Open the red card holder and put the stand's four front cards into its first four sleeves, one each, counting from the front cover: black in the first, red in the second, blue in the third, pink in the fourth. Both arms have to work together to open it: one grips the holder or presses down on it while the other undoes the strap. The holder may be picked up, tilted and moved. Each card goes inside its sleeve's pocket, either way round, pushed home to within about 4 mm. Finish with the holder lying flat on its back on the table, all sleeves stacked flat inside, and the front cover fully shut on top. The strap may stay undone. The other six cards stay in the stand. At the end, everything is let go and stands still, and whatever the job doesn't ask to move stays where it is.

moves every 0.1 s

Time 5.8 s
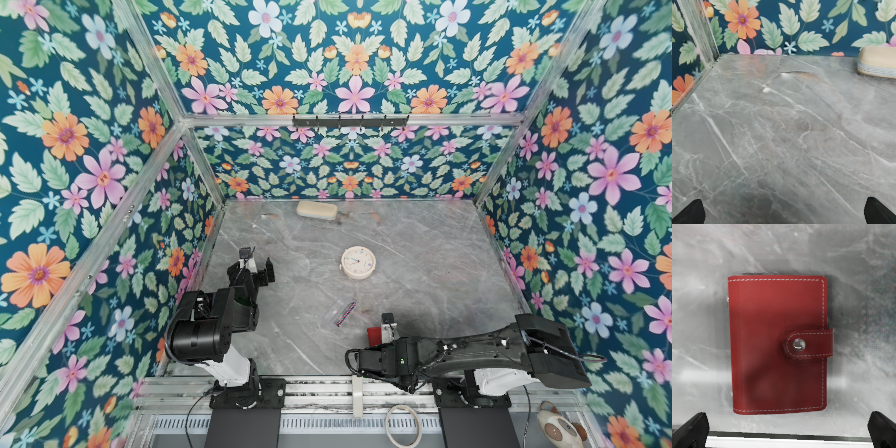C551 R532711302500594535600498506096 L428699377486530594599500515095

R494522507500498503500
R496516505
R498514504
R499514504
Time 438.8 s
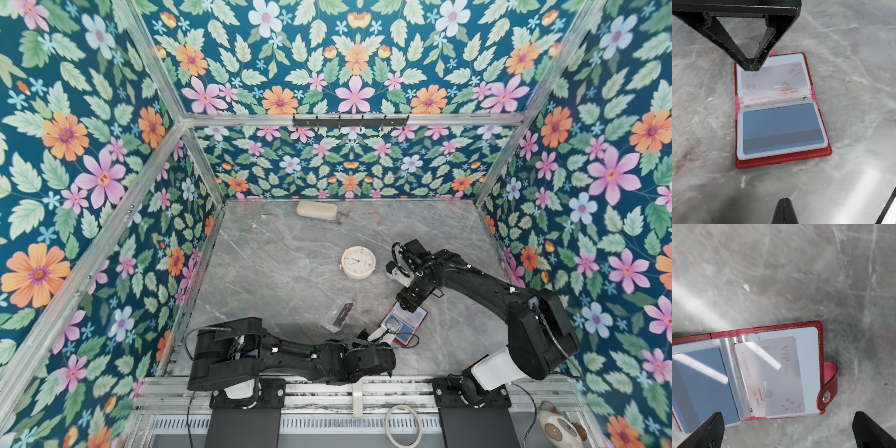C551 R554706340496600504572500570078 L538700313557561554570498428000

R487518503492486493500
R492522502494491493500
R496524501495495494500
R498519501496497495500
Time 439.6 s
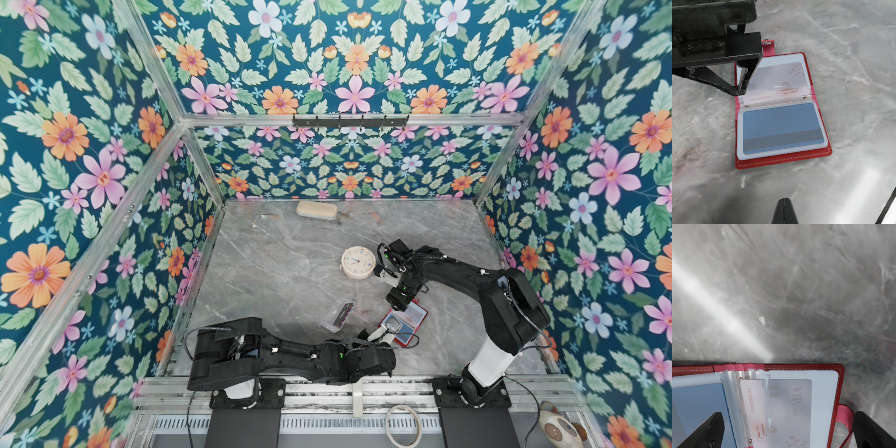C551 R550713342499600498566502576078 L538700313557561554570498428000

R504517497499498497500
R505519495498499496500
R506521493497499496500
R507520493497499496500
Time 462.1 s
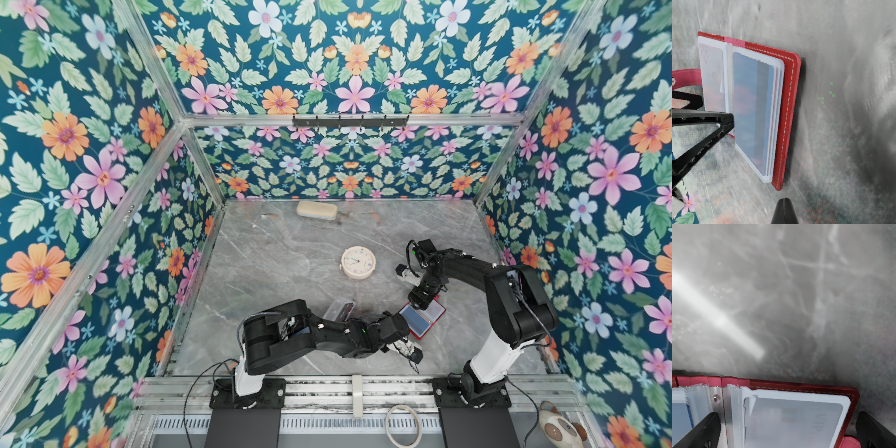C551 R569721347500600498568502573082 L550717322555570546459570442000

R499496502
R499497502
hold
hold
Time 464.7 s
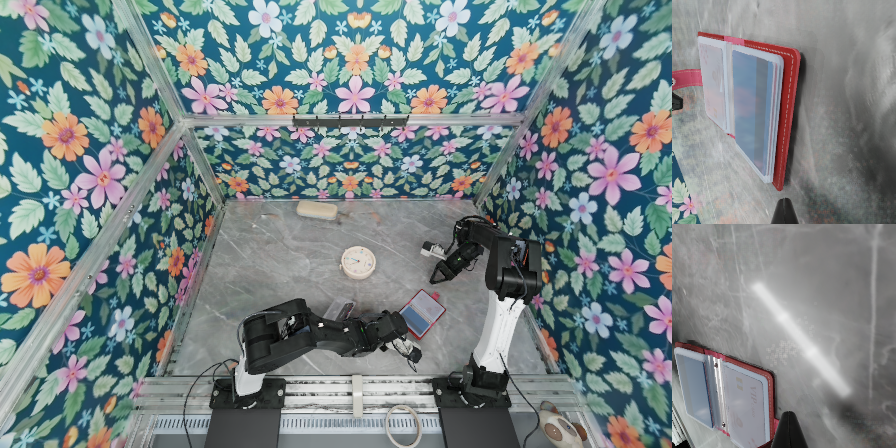C551 R580715361444578473560561552000 L549717323556569545458571443000

R487509484488499509500 L504504497501507500500
R488510485488499508500 L504504497501508500500
R489512484488499507500 L504504497500507500500
R490508485489499506500 L503504497500506500500
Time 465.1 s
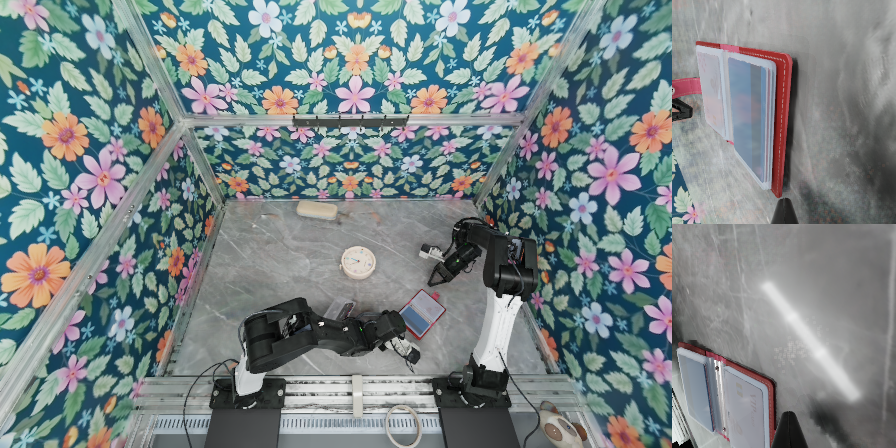C551 R579718360441575469557565550000 L550718323558569543456571445000

R490507485490499505500 L504505497500507500500
R490507485491499505500 L504506496501509500500
R489509485491499504500 L503505497501508500500
R489510484491500504500 L503504496500507500500
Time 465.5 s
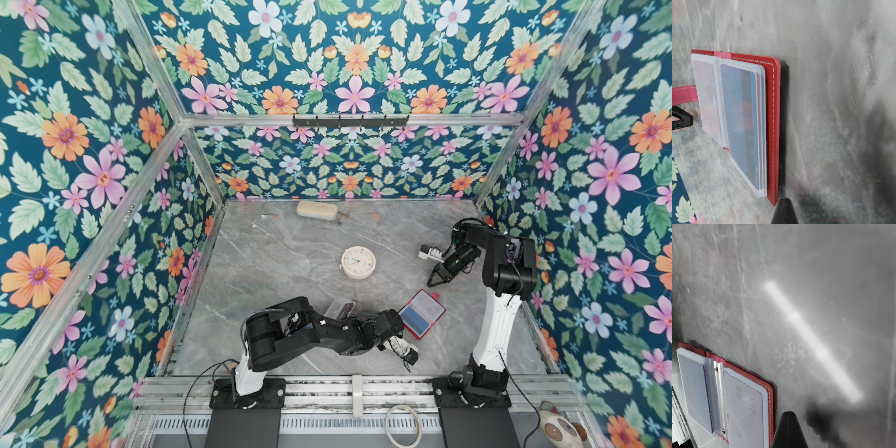C551 R579718360441574469556566550000 L550719322560569540453571448000

R490510484491500504500 L503501496500505500500
R491509484491500504500 L503500497500504500500
R492509484491500503500 L503501497500503500500
R492509484491500503500 L502501497
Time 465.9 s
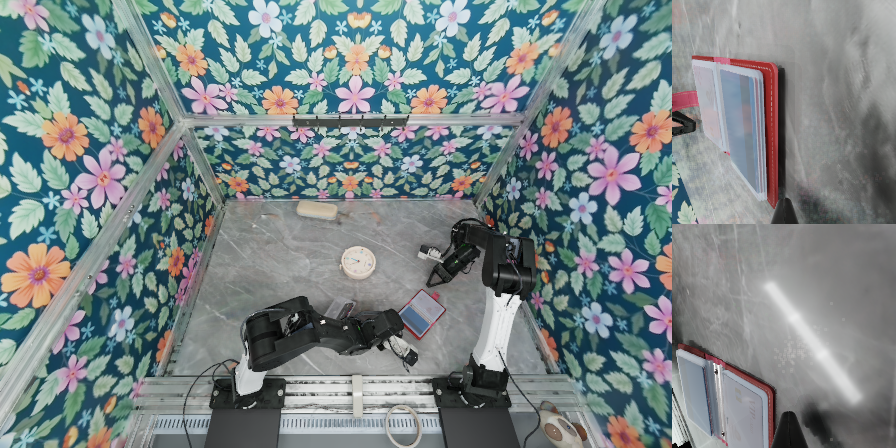C551 R579719360441574469556566551000 L550719322562569539452571449000

R492508484491500503500 L502501498
R492508484490500503500
R493507486491500503500
R495502490494500502500
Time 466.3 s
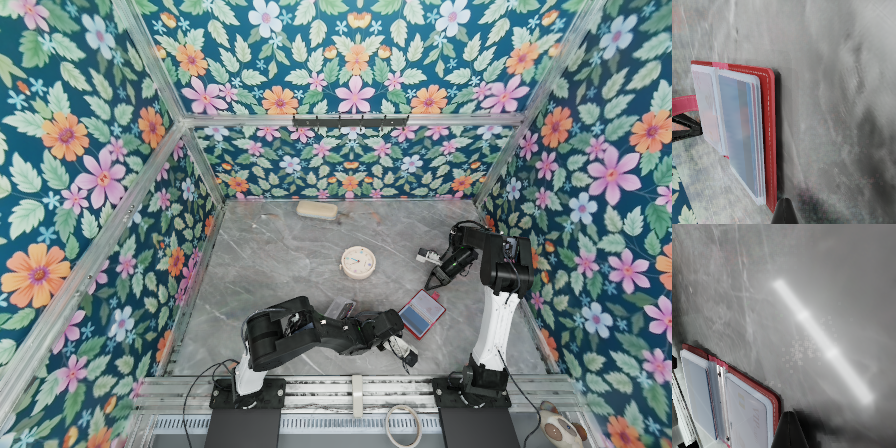C551 R577720358438570465554570547000 L550720322562569538451571450000

R498501493496500500500
R500502496
R501502498
R502501499
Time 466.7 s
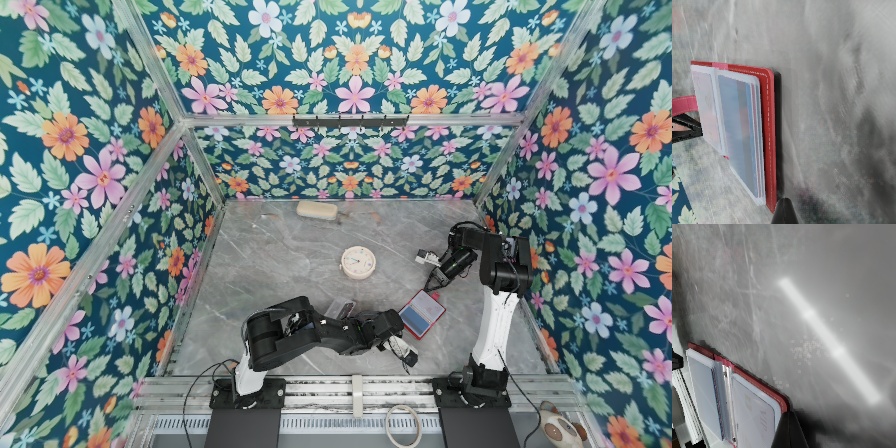C551 R576720357438569463553572545000 L550720321562569538451571450000

R502501499
R502501500
R502501500
R502501500
R502501500
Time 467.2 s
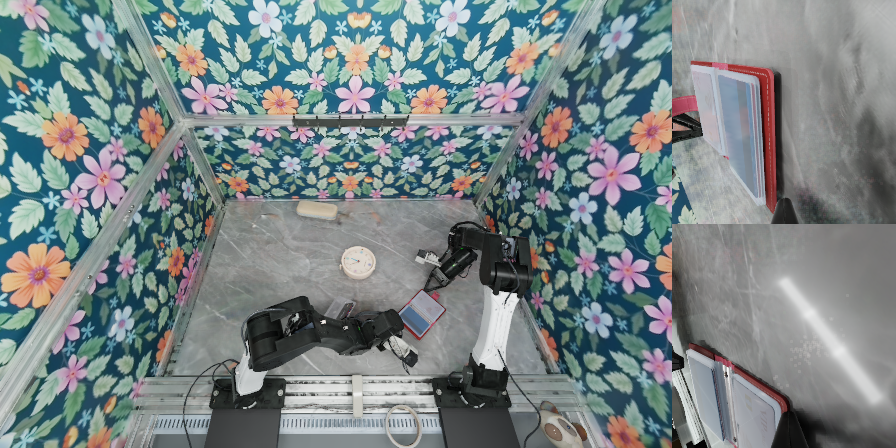C551 R576720357438569463553572544000 L550720322562569538451571450000

R502501500
R502501500
hold
R502501500
L501503501
L502507502
L503509503
L504510504
L505504505
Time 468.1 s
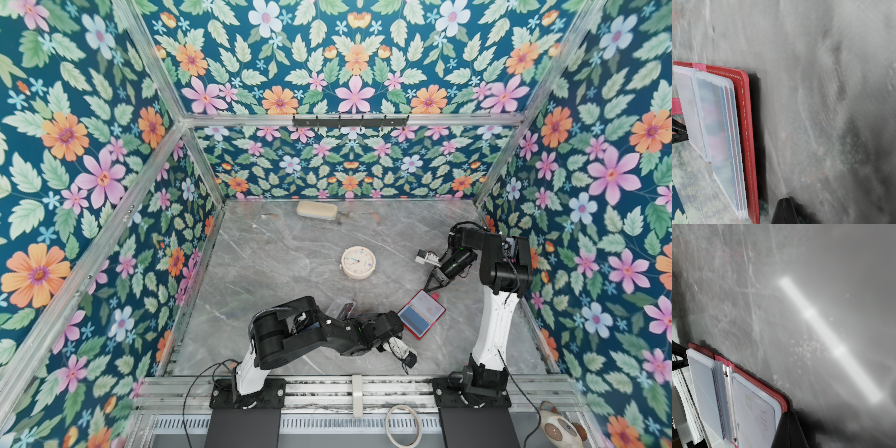C551 R576720357438569463554572544000 L551724322561570537451571449000

L506500505
L505499505
L505500505
L506500506
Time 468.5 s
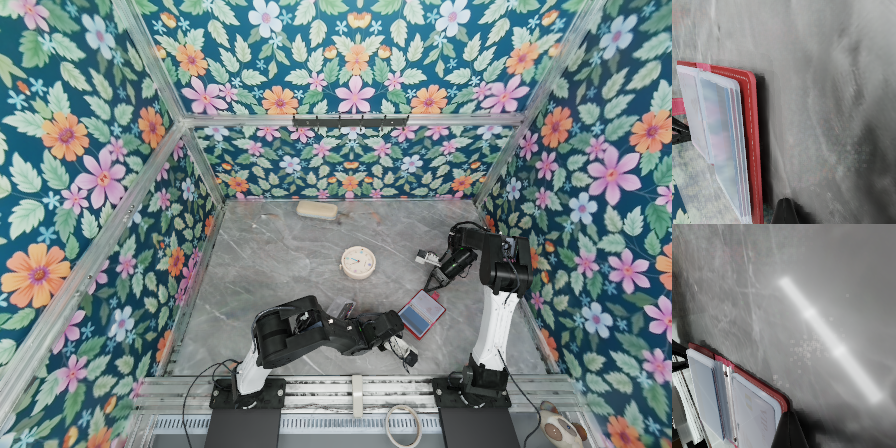C551 R576720357438569463554572544000 L552724323562569538452572450000

L506500506
L507500506
L506500506
L507499507
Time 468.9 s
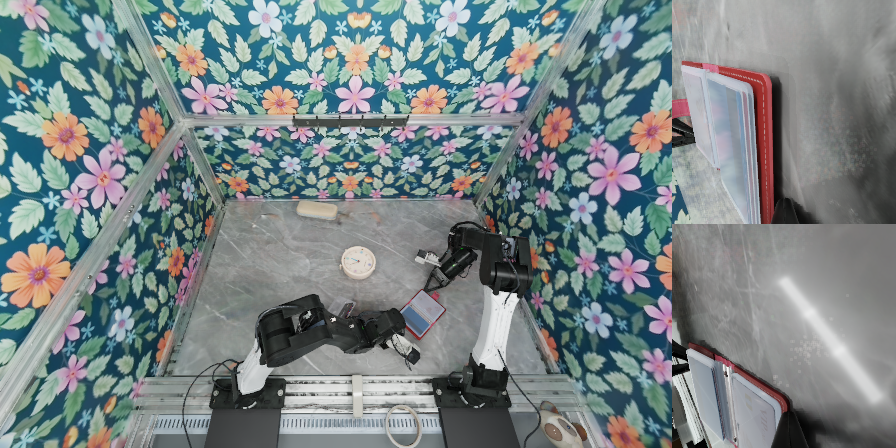C551 R576720357438569463554572544000 L554724324563568538453572450000

L508499508
L509496508
L509494507
L508492506
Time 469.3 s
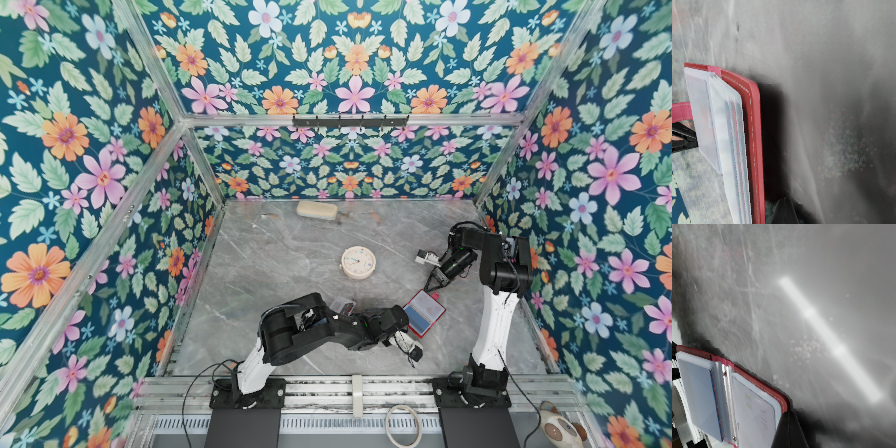C551 R576720357438569463554572544000 L556723326562568538452572449000

L509490506
L509490506
L509491506
L508492505
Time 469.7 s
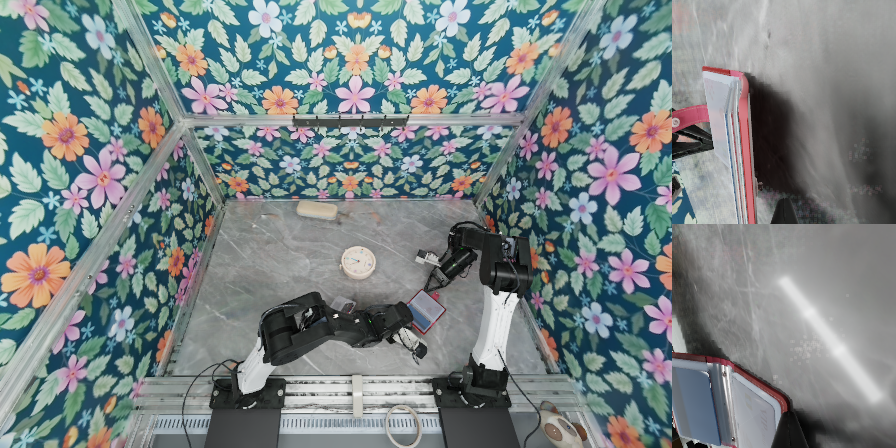C551 R576720357438569463554572544000 L559720327563568538453572450000

L508494505
L505496504
L503498503
hold
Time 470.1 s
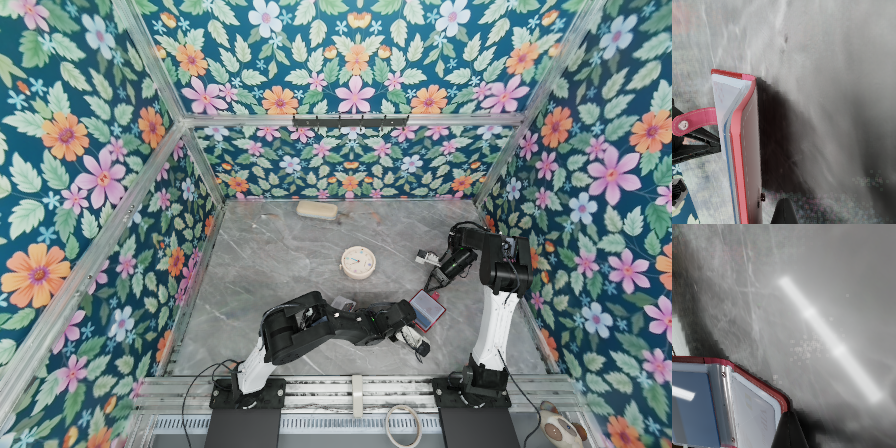C551 R576720357438569463554572544000 L560719328563568538453572450000

hold
L501498501
L501498502
L501498501
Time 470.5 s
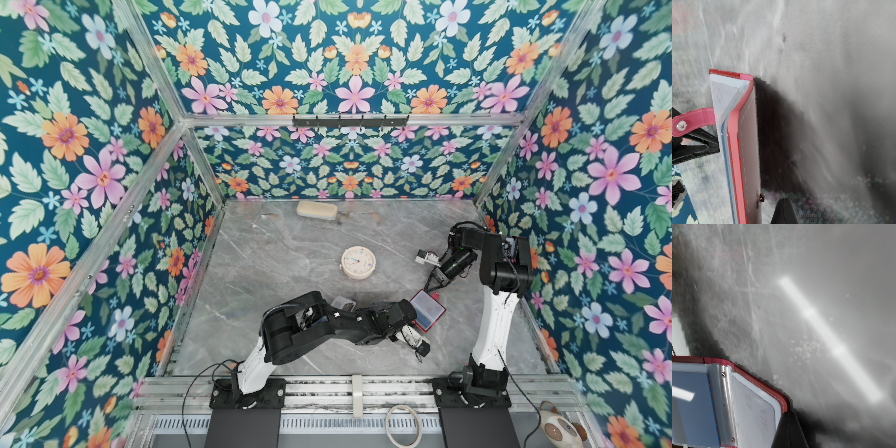C551 R576720357438569463554572544000 L560719328562569538452572449000

hold
hold
hold
hold
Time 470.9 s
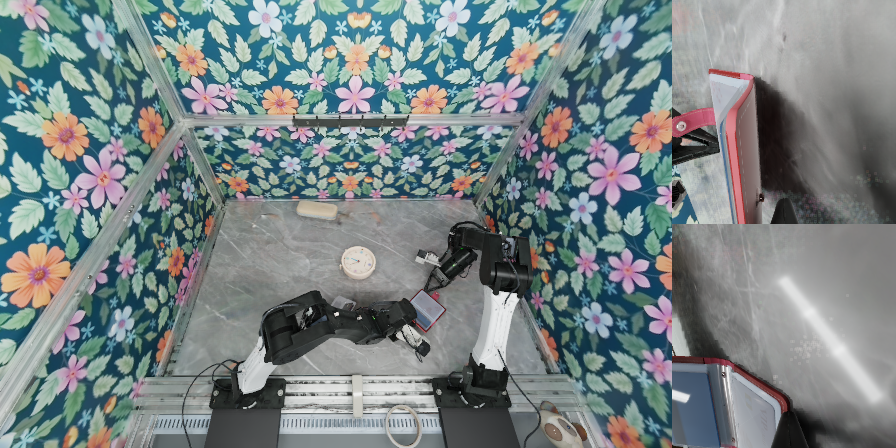C551 R576720357438569463554572544000 L560719328562569538451571449000

hold
L503496502
L506494503
L508492504
L509493503
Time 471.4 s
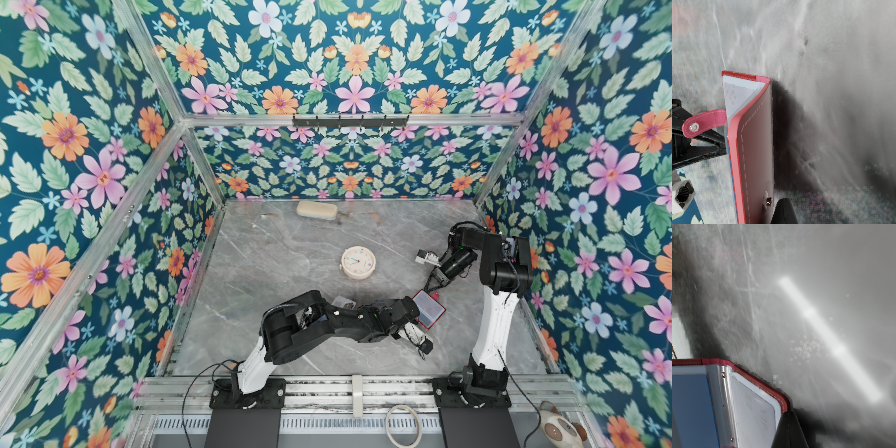C551 R576720357438569463554572544000 L562717329563568538452572450000

L509495504
L511495506498500503500
L513494507497501503500
L514494507497501503500
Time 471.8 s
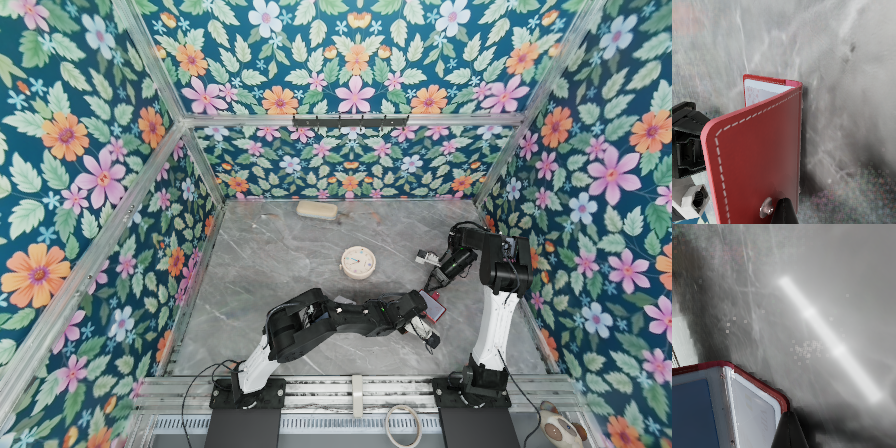C551 R576720357438569463554572544000 L567713332562569538452571449000

L514498506495502504500
L514502506493502506500
R503498504 L514505508492502507500
R506495506 L512507508492502508500
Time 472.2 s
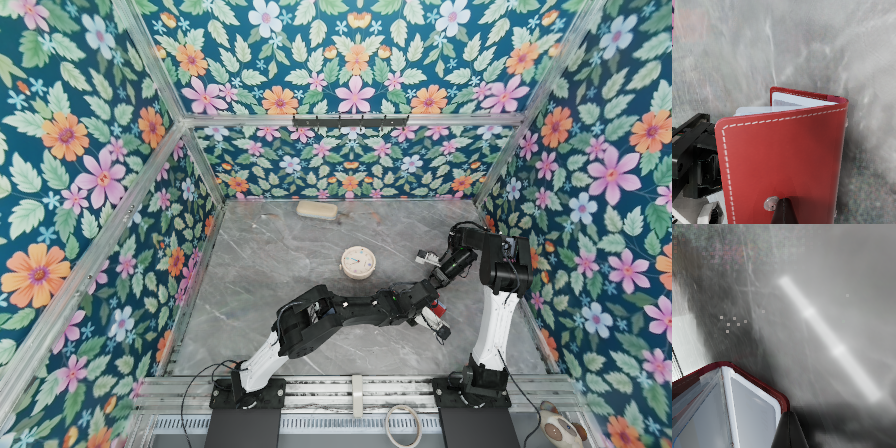C551 R577720357439570463554571545000 L574711336561572534450568447000

R505495507 L505509503493502507500
R505492507 L502512500493502507500
R504489507499502503500 L501514499493502507500
R505487507499502504500 L503512500494502506500
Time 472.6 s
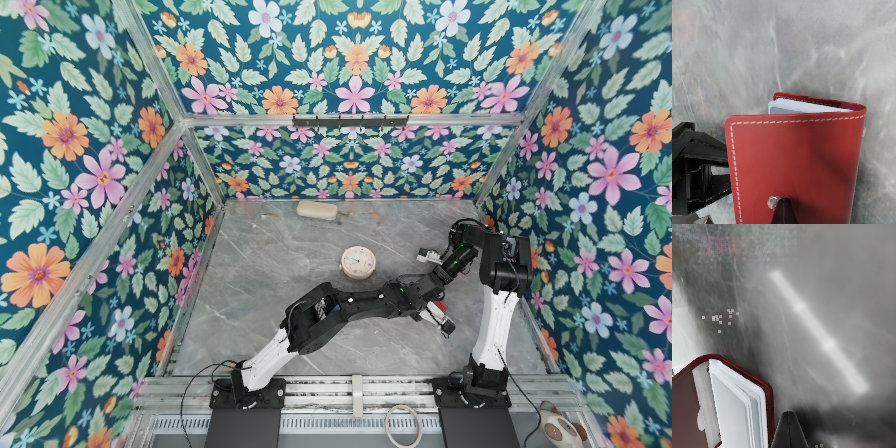C551 R580720359443573463555568548000 L577712339558576529446563444000

R501487504498503505500 L500511499495501505500
R498486502497503505500 L499510499496501505500
R497484500495503506500 L501509499496501504500
R497482502495503506500 L503508501496501504500
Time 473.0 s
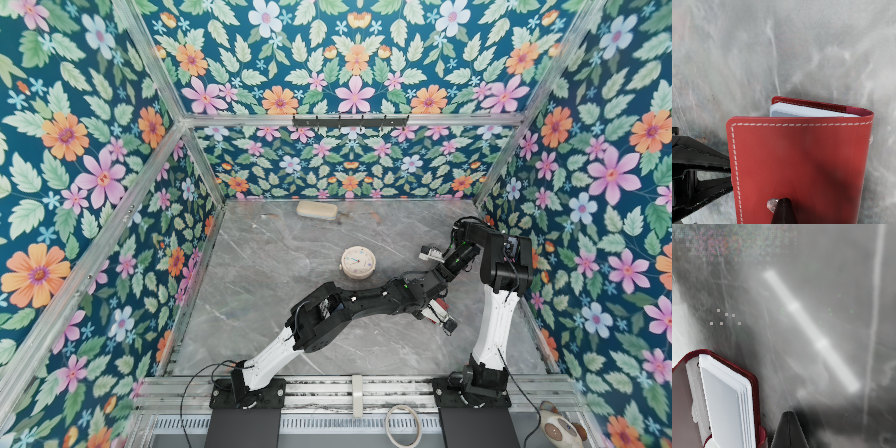C551 R582720361444574464555566550000 L579713339556578526444559442000

R498480502495504506500 L503509501495501504500
R496480499495504507500 L501509501496501504500
R494482497495504507500 L499507499497501503500
R492484496494504507500 L497505497498501502500
